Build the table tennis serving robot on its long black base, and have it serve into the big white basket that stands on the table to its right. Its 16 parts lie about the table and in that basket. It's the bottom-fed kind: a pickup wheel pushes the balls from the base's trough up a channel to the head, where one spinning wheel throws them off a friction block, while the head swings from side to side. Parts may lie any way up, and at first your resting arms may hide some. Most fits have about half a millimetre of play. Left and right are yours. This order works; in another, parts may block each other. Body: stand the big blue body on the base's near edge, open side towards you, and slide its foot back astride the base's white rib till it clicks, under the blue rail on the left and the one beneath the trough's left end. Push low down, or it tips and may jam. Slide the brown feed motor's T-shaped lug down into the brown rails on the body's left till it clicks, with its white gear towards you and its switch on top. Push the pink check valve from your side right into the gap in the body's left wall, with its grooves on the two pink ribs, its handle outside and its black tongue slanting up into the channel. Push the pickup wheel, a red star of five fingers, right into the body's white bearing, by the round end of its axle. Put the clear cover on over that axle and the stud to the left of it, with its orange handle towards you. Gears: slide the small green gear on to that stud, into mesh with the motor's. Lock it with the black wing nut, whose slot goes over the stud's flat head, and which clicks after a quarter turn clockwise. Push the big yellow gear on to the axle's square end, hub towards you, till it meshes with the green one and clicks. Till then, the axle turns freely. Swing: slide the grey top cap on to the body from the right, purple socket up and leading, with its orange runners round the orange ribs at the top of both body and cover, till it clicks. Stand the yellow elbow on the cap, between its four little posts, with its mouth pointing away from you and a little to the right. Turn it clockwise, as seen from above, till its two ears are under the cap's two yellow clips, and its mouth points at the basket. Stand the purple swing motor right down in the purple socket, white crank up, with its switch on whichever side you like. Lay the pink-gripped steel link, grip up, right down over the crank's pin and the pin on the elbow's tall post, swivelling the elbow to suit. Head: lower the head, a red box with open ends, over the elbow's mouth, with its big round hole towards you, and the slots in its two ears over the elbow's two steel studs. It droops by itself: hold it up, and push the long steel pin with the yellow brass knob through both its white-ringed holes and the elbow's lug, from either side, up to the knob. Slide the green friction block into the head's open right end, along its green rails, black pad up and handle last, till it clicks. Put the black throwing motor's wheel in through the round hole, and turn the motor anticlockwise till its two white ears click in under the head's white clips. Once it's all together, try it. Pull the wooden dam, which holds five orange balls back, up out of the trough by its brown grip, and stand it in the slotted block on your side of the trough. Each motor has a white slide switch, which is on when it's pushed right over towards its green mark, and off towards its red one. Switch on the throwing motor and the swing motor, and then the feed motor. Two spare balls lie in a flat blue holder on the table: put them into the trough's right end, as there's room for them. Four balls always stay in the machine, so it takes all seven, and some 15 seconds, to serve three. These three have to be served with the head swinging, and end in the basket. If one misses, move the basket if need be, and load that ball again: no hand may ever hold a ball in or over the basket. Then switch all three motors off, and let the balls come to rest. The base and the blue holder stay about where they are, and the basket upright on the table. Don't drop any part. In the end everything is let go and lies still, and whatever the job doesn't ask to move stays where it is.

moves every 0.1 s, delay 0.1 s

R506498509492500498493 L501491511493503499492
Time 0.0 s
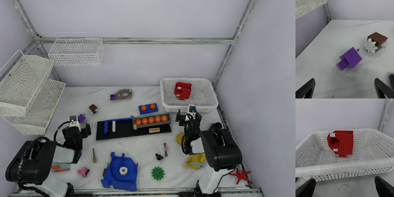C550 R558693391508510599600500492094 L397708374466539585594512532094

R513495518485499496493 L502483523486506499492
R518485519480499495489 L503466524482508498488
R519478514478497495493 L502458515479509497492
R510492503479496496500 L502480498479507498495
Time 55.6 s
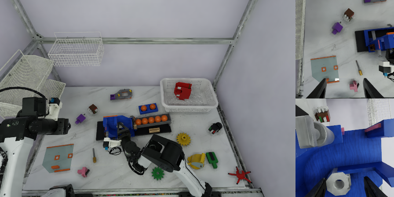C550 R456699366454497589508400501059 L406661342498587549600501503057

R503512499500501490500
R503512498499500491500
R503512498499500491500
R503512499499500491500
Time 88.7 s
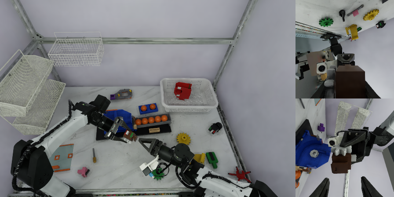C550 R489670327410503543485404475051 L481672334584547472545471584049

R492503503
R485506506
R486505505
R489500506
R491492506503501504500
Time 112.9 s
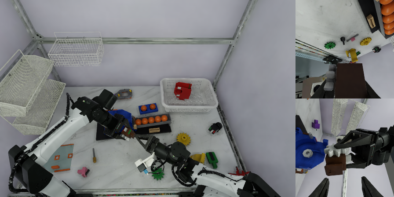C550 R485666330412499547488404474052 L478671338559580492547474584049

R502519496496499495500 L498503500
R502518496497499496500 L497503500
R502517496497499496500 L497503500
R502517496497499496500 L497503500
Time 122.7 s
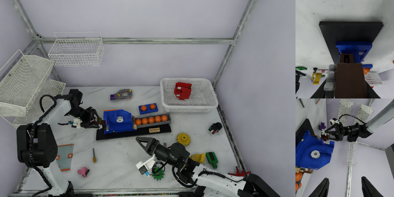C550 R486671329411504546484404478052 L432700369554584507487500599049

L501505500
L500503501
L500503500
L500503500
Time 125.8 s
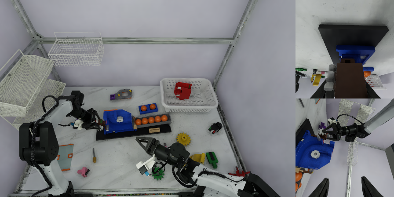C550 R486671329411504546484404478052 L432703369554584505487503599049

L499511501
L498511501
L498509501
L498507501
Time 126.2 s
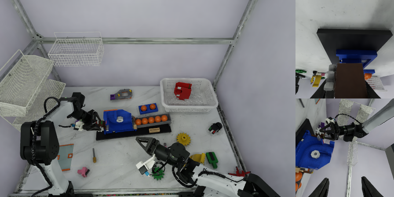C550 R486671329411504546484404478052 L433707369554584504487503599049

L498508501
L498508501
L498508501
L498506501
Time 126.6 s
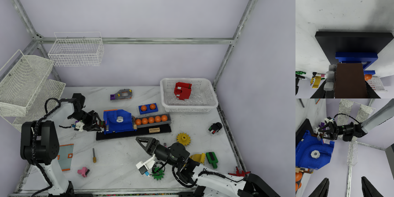C550 R486671329411504546484404478052 L433708369554584505487502599049

L498505501
L498503501
L498502501
L498501501
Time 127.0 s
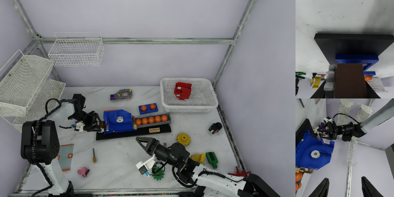C550 R486671329411504546484404478052 L433709369554584505487503599049

L498501501
L498502501
L498502501
L498502501
L498501501
L498501501
L498501501
L498501501
hold
L500500500
L500500500500500500523
L500500500500500500523
L499500500500500500521
hold
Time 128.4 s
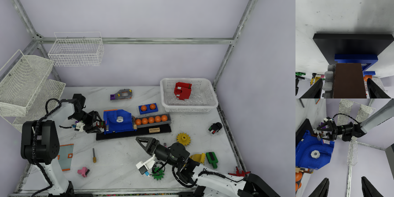C550 R486671329411504546484404478052 L433709369554584505487502599071

hold
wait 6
L497493499
L493487499501500500500
L490481499
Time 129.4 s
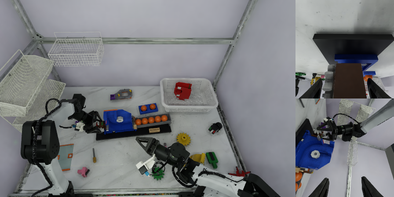C550 R486671329411504546484404478052 L433709369554584504488502599071

L487475502
L486471501
L486469499501499500500
L490475497
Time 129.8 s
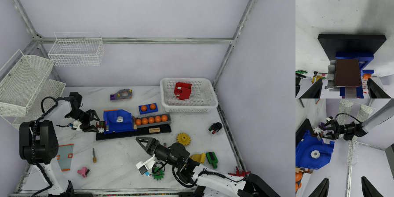C550 R486671329411504546484404478052 L429705369554584504488503599071

L494479498
L498485498
L499487499
L499487501503500500500
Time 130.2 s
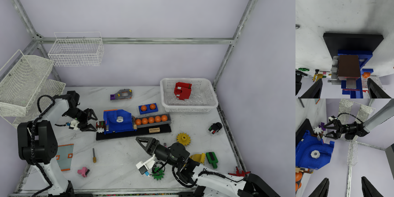C550 R486671329411504546484404478052 L427703368554584502487505599071

L499487502504500500500
L499487502504500500500
L499487502504500500500
L499487502504500500500
L499487502503500500500
L499487502503499500500
L499487502503499500500
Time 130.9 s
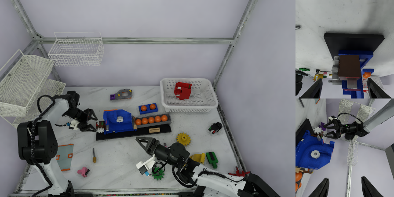C550 R486671329411504546484404478052 L427703368554584502488505599071

L499487503504499500500
L499487503504499500500
R501501497495499500500 L494473501504500500500
R502501494490498500500 L489459499504500500500
R502501492485497500500 L485447497505500500500
R496503493482496499494 L487446485505501501500
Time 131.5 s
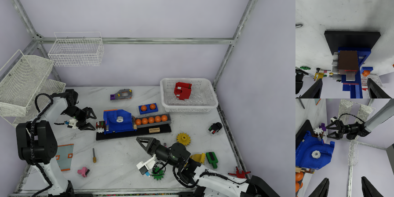C550 R487670328411505546484403481052 L426698369554584503488504599071

R491508494479496498494 L492449471504503502500
R487513496477496496500 L496452462504505502500
R485515495475496496500 L497457459508508504500
R483516493473496495500 L496462457511511506500
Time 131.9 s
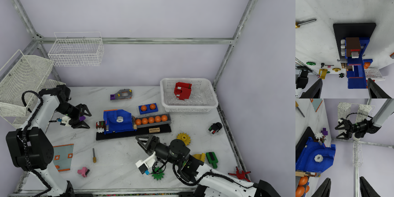C550 R485667328410511543486401495046 L423685362553584505491500600071

R486516492477497496500 L497473465510510505500
R487515491475497495493 L495483473510512507500
R486515491473498495493 L493490483512514508500
R484513490470498494494 L491493489514517510500
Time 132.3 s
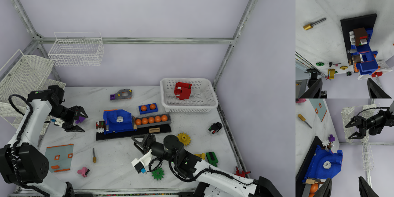C550 R480667327410522537483403517040 L423677353549587509504488599071

R484513488469499494500 L490491491517518511500
R479513489468499493495 L489489494518519512500
R475513491467500492500 L489489494518519513500
R467513496468501491495 L489489497518519513500
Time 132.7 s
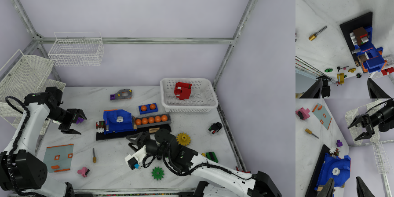C550 R474665326411532531480409538035 L421676350544589511521478595071

R463513499470502491500 L489490497517518512500
R467515499475502492500 L491491499515515510500
R467518499476502492500 L491491499514514510500
R466519499477503491500 L491491500514514510500
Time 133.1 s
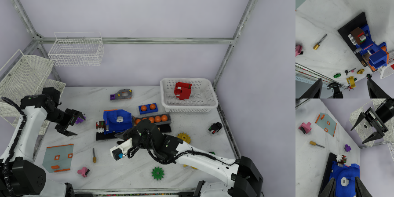C550 R462664327413543523477422558031 L419674348538591515539470587071

R463518501478503491500 L491490500514513511500
R462522499478504491493 L491489500515513511500
R463527498479504491493 L490489501515513511500
R463530497479505490500 L491489501514514511500
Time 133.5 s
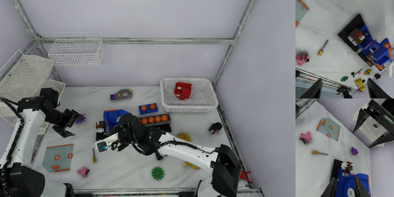C550 R448666330416551517475434571026 L417673347533593519552466579071

R464533496479505489500 L491489502514514511500
R465535495479506489500 L490489502514514512500
R467537493480506488500 L490489501514514512500
R480532492484505490500 L492490502512510509500
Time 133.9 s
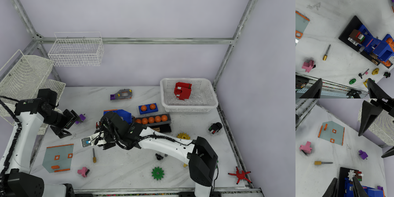C550 R433672330420560511474450583025 L416671346527594523566465566071

R484536488484505489500 L492489503513510510500
R485540484482506488500 L491489503513511511500
R481539483483506488500 L490488503513512512500
R485545475481508486500 L490487503514514513500
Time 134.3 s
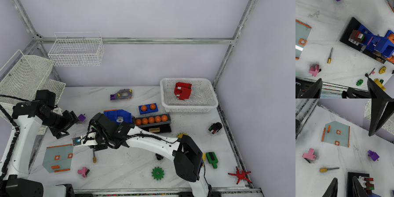C550 R426677329424565507475461589025 L415670345524594525574465558071

R492549468479509484500 L489486503515515515500
R498541472482508486500 L490488503514513513500
R500540470482509485500 L490486503514513514500
R502542468482510484500 L489486503515514514500
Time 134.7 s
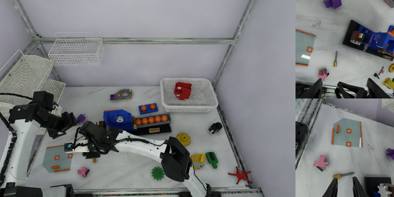C550 R421687321431572501478478595025 L413669343518594530584469545071

R502538471485509485500 L490487505513512513500
R498541473487508486500 L491487505513512513500
R496541478489507487500 L491486506512510512500
R494538483490506489500 L491487506512509511500
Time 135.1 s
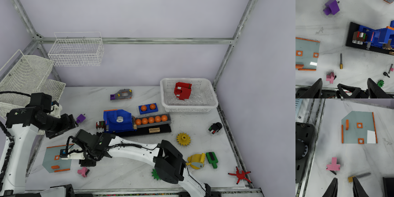C550 R417695313438578497484492598025 L411667342513593534592476531071

R496536484492505489500 L492487506511508510500
R498532485493504490500 L493488506511507509500
R500526487494503491500 L494488507510505508500
R504522490495502492500 L492486506511507510500
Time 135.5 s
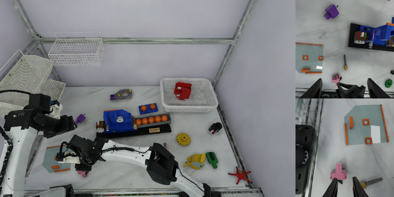C550 R414700311441581495488497599025 L410667341510593536595481523071

R507519493496502493500 L491485505512509512500
R508518494497501493500 L490484505513510513500
R508517494497500493500 L490484504513511514500
R508517494497500494500 L490483505513512515500
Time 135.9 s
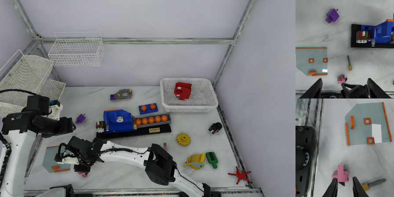C550 R414701310442581495490498599025 L409665340506592539598487515071

R507517494497500494500 L489483505513512516500
R507518494498500494500 L491485506512509513500
R507517494498500494500 L492487508510505509500
R507517494498500494500 L494488509509502506500
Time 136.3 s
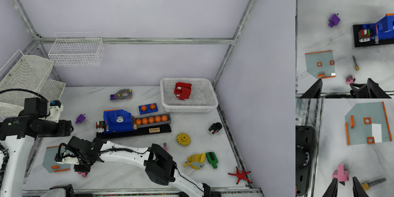C550 R414701310442581495490498599025 L407664339501590543600497503071

R507517494497500494500 L495488510509501504500
R507518494497500494500 L496488510509500503500
R507518493497499494500 L496488510509500503500
R507517493497499494500 L496488510508500503500
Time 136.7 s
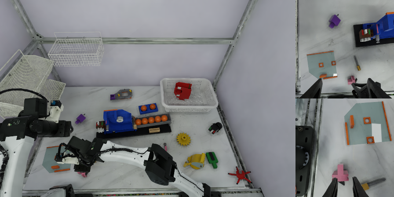C550 R414701311442581496490498599025 L407664339501590543600498502071

R507517493497499494500 L496488509508500503500
R507517493497499494500 L496488509508500503500
R507517493497499494500 L496488509508500503500
R507517493497499494500 L497488510508500503500
R506516494498499495500 L497488509508500503500
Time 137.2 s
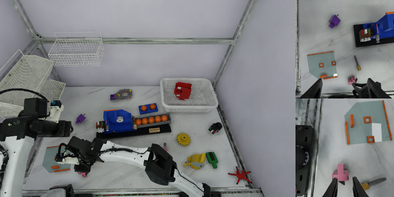C550 R414702310443582495490499600025 L407664339501590543600499502071

R504512494498499496500 L496488509508499503500
R502506495 L496488509508499502500
R501503496 L496488509508499502500
R501502497 L496488509508499502500
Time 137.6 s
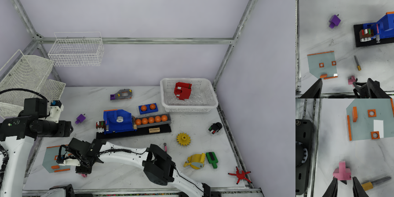C550 R415705310446584494490500599025 L407664339500590543600499502071

R500501498 L497488510508500502500
R500501498 L497488509508500502500
R500501498 L497488509508500502500
R500501498 L497488509508500502500
R500501498 L497488509508499502500
R500501498 L497488510508499502500
R500501497 L497489509508499502500
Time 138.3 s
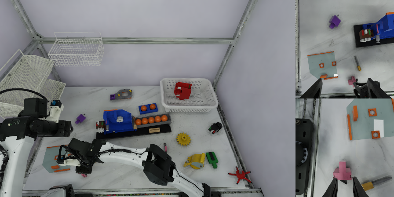C550 R416705309446584494490500599025 L407664339500590544600499501071

R500501498 L497489508507499502500
L497490507507499502500
L497490506507499502500
L497490506507499502500
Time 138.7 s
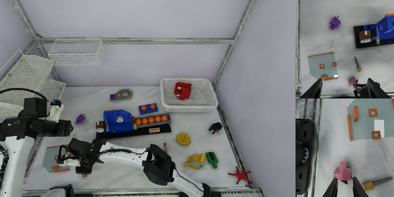C550 R415705309446584494489501599025 L407664340500589545600499501071

L498491506506499502500
L497491506506499502500
L497492506506499502500
L497491506506499502500
L497492506506499502500
L497492506506499502500
L497492506506499502500
L497492506506499502500
L497492506506499502500
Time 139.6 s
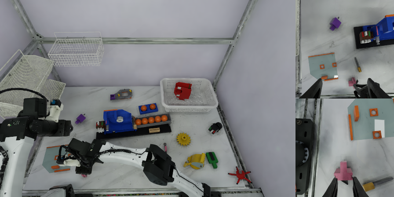C550 R415705309446584493489501599025 L406663340499589546600500502071

L498493505505499501500
L499495504503500501500
L499498502
L499499501
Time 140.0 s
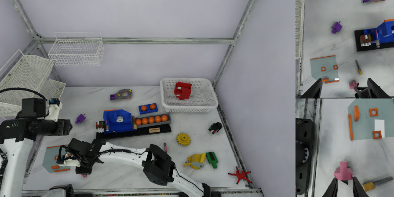C550 R415705309446584493489501599025 L406661341498587549600501502071

L499499501
R498504500
R496507499
R495508499
R493507500
R492503501
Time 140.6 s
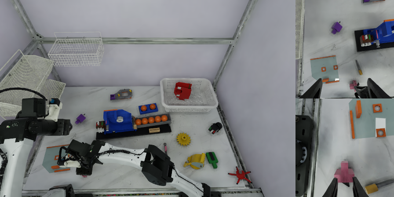C550 R416709308449585492489502599025 L406661341498587549600501501071

R490501502
R491500502500500503500
R491498502501500503500
R493496502501500503500
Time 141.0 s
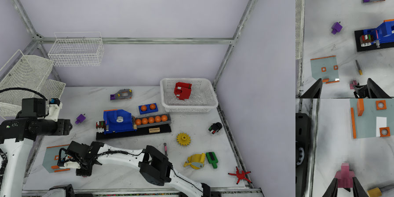C550 R415711308449586492489503599025 L406661341498587549600501501071

R493494502501500504500
R494493502501500504500
R494493502501500504500
R495494502501500503500
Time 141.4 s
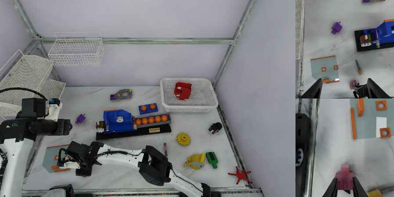C550 R414711308449585492489502599025 L406661341498587549600501501071

R495494502
R496494502
R496494502
R496494502
R496494502
R496494502
R496494502
R496494502
R496494502
R496494502
R496494502
R496494502
R496494502
R496495501
R496495501
R497495501
R497495501
R497495501
R497495501
R497495501
R497495501
R497495501
R497495501
R497495501
R497495501
R497495501
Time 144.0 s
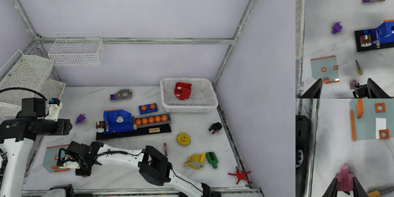C550 R413711308448585492489502599025 L406661341498587550600501501071

R498496501
R499498501
hold
hold
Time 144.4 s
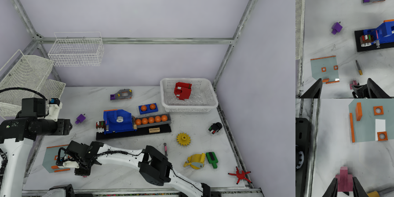C550 R413710309447584493489501599025 L406661341498587550600501501071

hold
R499503500
R497505500
R496508500
R495510499
R495513499
R496515499
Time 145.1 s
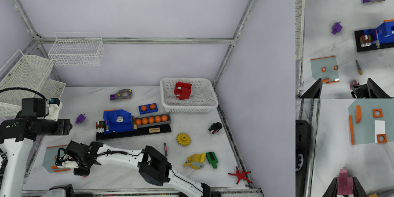C550 R411711309446584493489501599025 L406661341498587550600501501071

R497512500
R498509500
R499506500
R499505500
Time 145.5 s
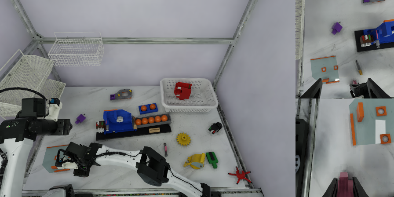C550 R411713308446584493488501599025 L406661341498587550600501501071

R500505500
R500505500
R500505500
R500505500
R500505500
R501506500
R501506500
R501505500
R501505500
R501505500
R501505500
R501505500
R501505500
